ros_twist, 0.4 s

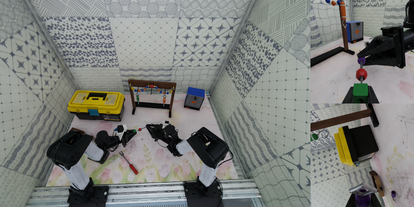R 338 -15 120, 65 74 -20, -29 0 -96, 16. L 298 76 129, 46 -89 -5, -89 -46 1, 16. Camera -97 -28 876, 64 -4 -77, -4 -100 2

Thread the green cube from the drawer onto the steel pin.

right_twist: {linear: {x: -0.003, y: 0.005, z: 0.001}, angular: {x: 0.01, y: 0.00, z: 0.00}}
right_gripper: {position: 0.001}
left_twist: {linear: {x: 0.004, y: 0.002, z: -0.001}, angular: {x: 0.00, y: 0.00, z: 0.00}}
left_gripper: {position: 0.002}
